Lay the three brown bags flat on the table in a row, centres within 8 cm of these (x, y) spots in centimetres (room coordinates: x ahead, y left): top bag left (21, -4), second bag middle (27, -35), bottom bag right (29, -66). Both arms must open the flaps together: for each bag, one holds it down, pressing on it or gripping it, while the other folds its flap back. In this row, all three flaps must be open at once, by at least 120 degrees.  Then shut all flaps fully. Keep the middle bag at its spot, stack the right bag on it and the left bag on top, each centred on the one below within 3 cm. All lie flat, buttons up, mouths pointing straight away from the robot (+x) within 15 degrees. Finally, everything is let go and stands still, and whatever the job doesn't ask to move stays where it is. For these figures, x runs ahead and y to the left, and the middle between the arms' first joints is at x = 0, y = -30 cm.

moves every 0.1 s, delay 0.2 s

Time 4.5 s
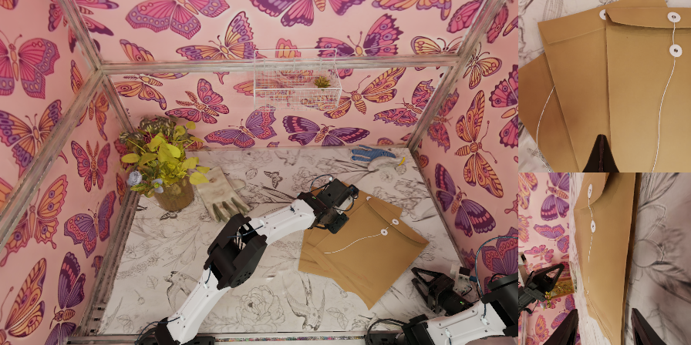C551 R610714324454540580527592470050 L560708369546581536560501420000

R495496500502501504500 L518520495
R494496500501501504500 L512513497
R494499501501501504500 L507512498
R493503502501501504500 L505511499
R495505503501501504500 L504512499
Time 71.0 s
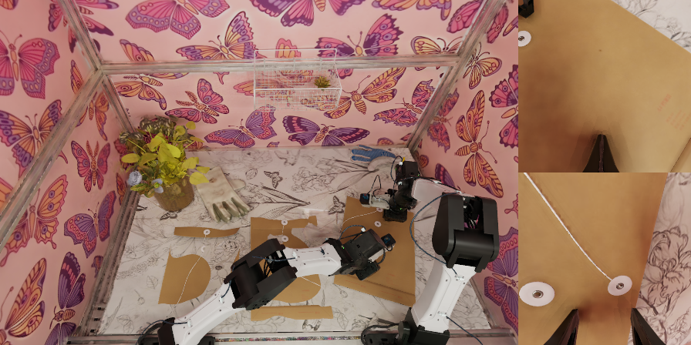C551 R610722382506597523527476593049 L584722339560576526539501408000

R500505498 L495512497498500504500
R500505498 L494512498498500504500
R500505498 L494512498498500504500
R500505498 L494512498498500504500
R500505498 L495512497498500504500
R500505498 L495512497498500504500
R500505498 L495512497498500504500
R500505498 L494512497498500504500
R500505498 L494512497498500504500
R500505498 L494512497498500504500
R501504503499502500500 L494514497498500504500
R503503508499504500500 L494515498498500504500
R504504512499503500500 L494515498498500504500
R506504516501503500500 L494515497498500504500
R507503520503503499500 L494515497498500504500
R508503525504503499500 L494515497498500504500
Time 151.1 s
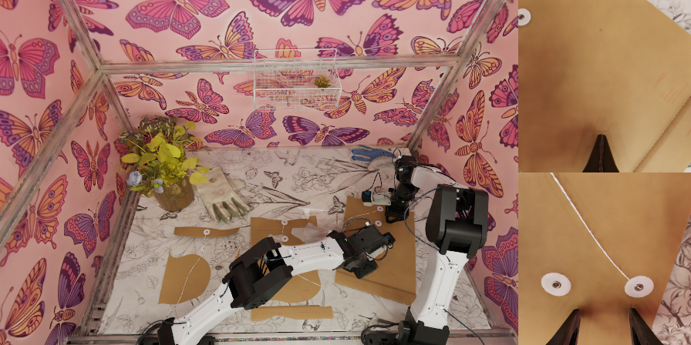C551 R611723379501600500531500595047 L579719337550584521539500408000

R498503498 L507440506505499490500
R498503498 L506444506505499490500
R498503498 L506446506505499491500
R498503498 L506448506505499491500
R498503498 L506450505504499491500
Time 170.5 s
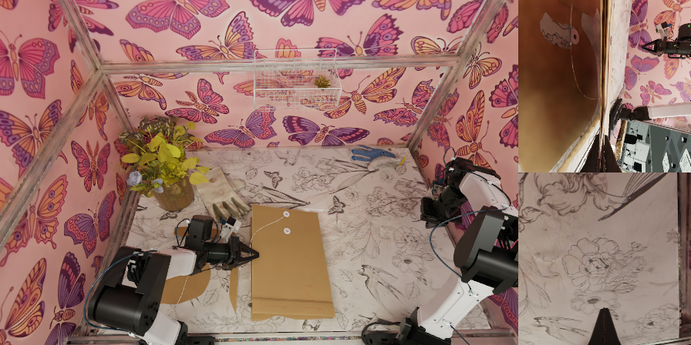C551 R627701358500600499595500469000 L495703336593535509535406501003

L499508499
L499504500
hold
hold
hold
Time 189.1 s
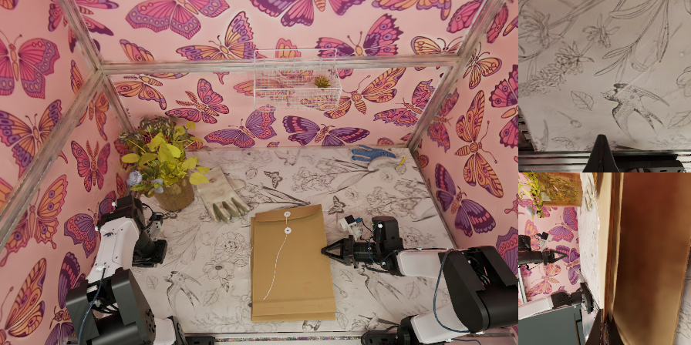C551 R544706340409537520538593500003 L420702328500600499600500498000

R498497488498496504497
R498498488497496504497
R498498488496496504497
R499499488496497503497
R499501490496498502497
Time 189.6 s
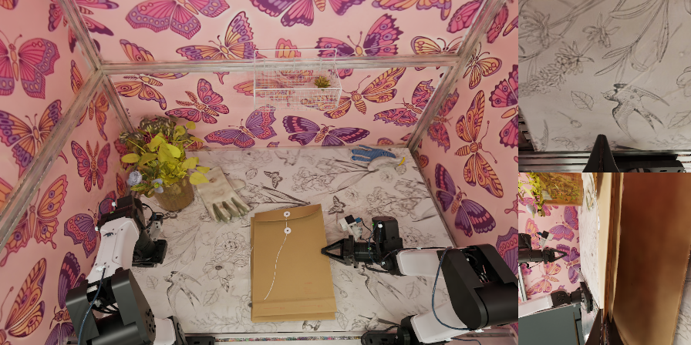C551 R544706340408536519536593501003 L420702328500600499600500498000

R500502492497499501497
R500500496
hold
hold
hold
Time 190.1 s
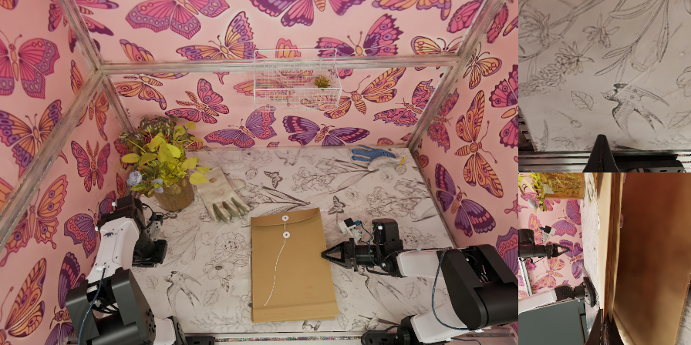C551 R543706337407534515534594499003 L420702328500600499600500498000

hold
hold
R501500507500498500497 L500498500499500500540
R501501513500495500497 L500495500500500500540
R501509514500495498497 L500493500500500500540
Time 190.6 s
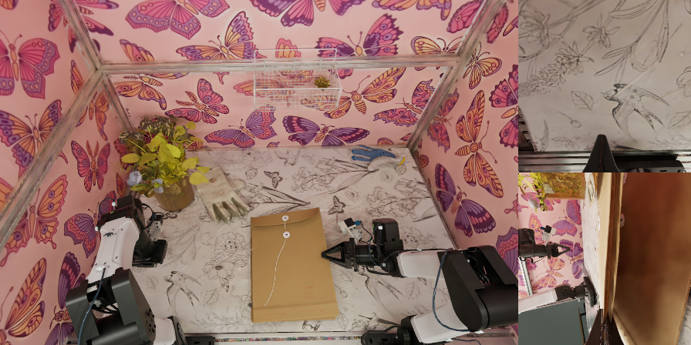C551 R543706337407534515534594499003 L420702328500600499600500498007

R501519509500496496497 L501492498499500500518
R499523499500498491523 L501491497499500500511
R497522498500499487523 L501491496
R499519501501500488536 L501490496
R501517503501500491520 L502490496
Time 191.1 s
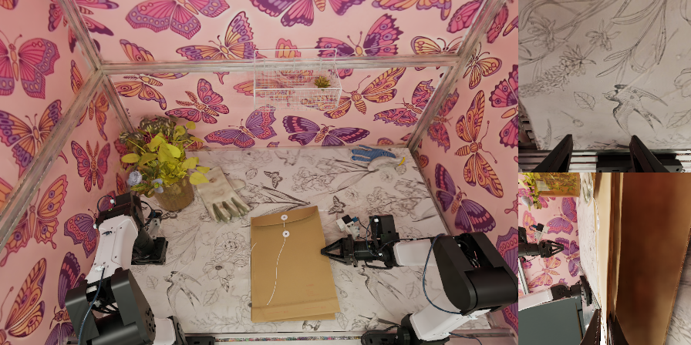C551 R544709340408537512537593501017 L419700330500600500600500498055

R511513506502501491511 L502492496
R519512507501501489500 L502495495
R524509507501501482500 L502496495
R525505505501500476500 L501496496
R528493501502501476511 L501497497
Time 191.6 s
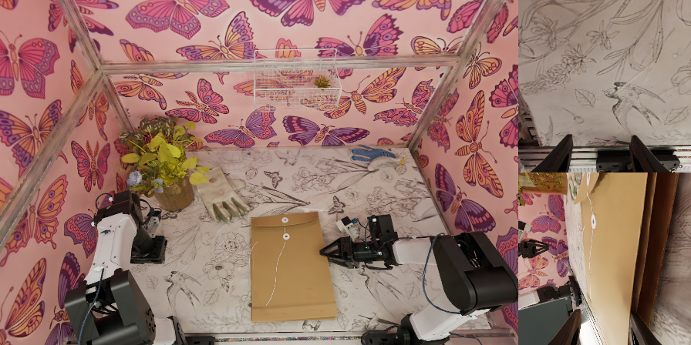C551 R546712340411545512545589502045 L419698329500600499600500498055

R533484498501502477511 L501496497
R533484495499504480506 L501497498
R535482494498504481500 L500497498
R533483492497504482500 L500497499
R532483493497504483500
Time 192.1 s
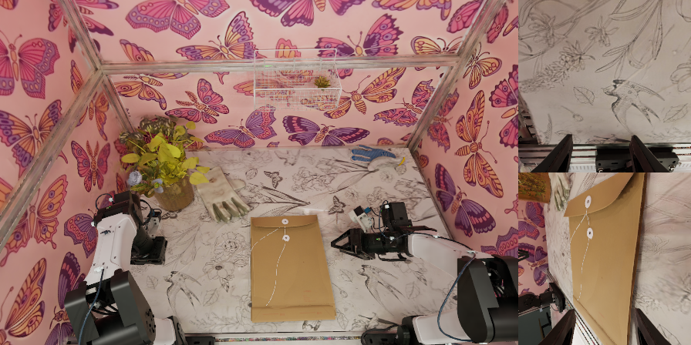C551 R556704343423561519563577506055 L420698329500600499600500498055

R523490493497502486500
R520493494496501487500
R519495495496501489500
R519492497498502489500
R518491498499502490500
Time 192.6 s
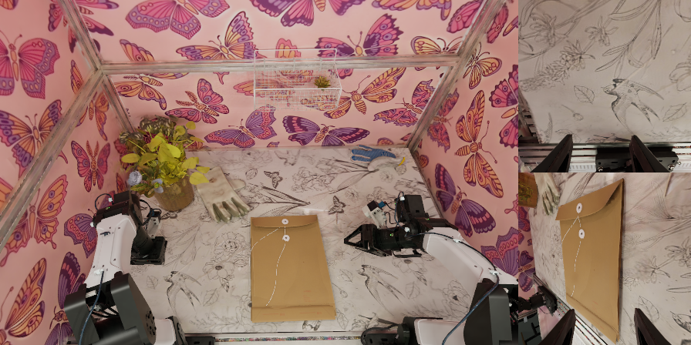C551 R564697342433571522573568503056 L420697328500600499600500498055

R515492498499501491500
R514494499499501492500
R512495499499501493500
R512495499499501493500
R512493501500501493500
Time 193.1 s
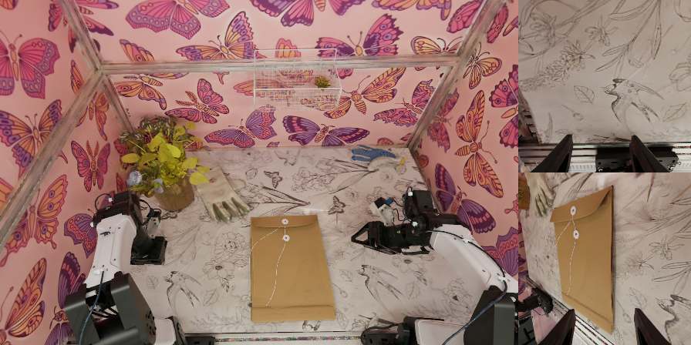C551 R568693341438575523578563502056 L420697328500600499600500498055

R511494501500501493500
R509497501500501494500
R507499500500501495500
R506500501500501495500
R506500501500501496500
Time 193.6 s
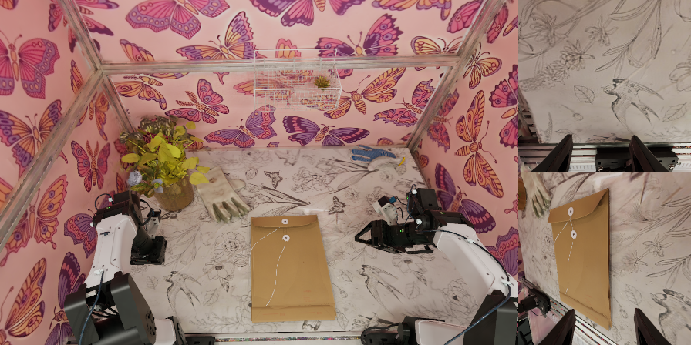C551 R570691341441577524579561501056 L420697328500600499600500498055

R506501501499501496500
R504500501499500497500
R503500502
R502501501
R501502500
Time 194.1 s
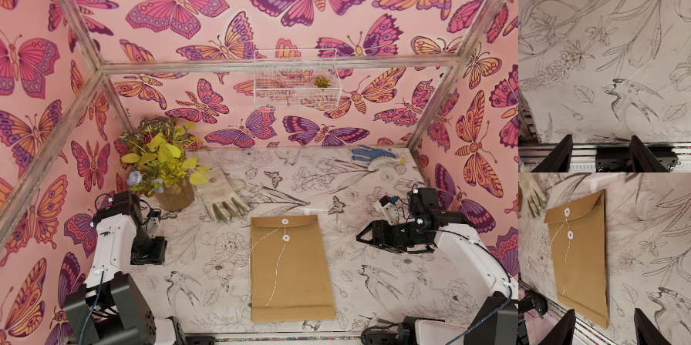C551 R571691341443579524581558501056 L420697328500600499600500498055

R500502500
hold
hold
hold
hold
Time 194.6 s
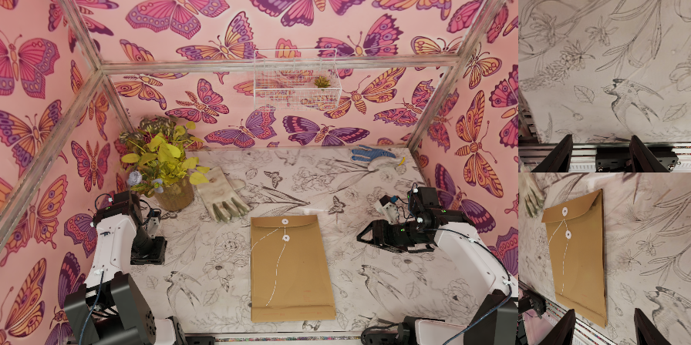C551 R572691341444579523582558501056 L420697328500600499600500498055

hold
hold
hold
hold
hold
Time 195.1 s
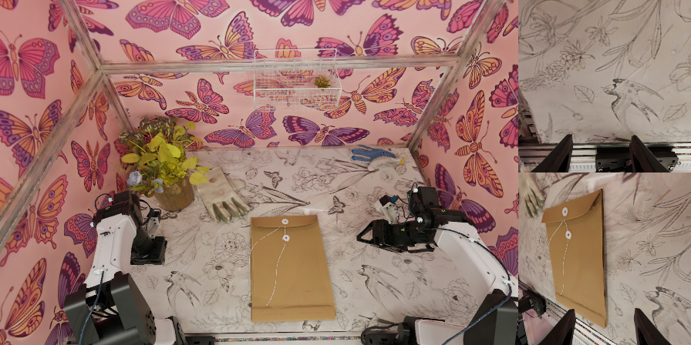C551 R572691341444579523582558501056 L420697328500600499600500498055

hold
hold
hold
hold
hold
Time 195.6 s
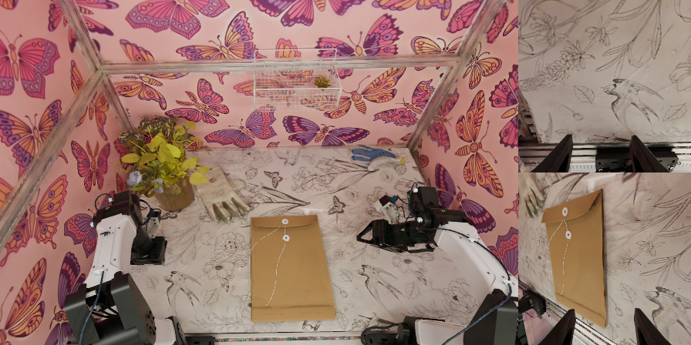C551 R572691341444579523582558501056 L420697328500600499600500498055

hold
hold
hold
hold
hold
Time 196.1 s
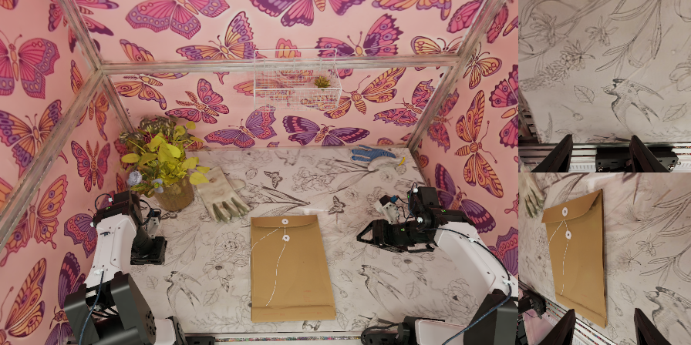C551 R572691341444579523582558501056 L420697328500600499600500498055

done
